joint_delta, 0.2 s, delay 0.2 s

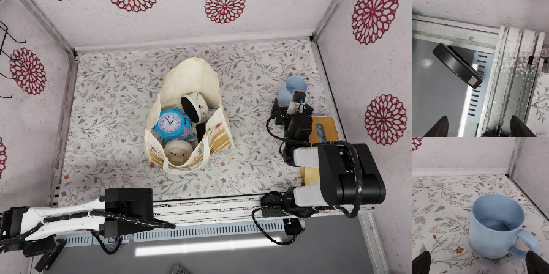R joints -3 91 15 57 8 1, 368 -349 102, 93 -20 -30, -19 -98 5, 94. L joints 94 45 38 -60 -10 -5, -42 478 126, -19 35 -92, 97 21 -13, 62. Camera -9 -17 845, 33 -1 -94, -7 -100 -1

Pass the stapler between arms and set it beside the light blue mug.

L365497439570307172499
